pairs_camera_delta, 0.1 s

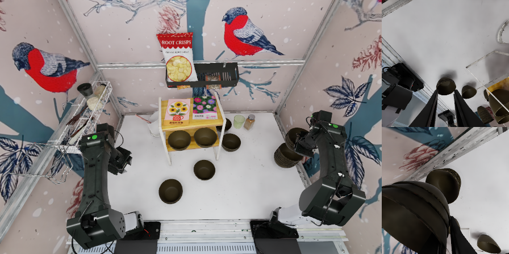R 505 103 781, 17 37 91, -43 86 -27, 13. L -284 176 728, 9 52 85, 42 -79 45, 29. Camera 897, -2 -64 -77

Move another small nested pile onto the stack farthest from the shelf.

R: position x=+10 y=+4 z=+15 rotation rx=+1.1 ry=+1.5 rz=+1.1 grip=-13 | L: position x=+0 y=+0 z=+0 grip=+1
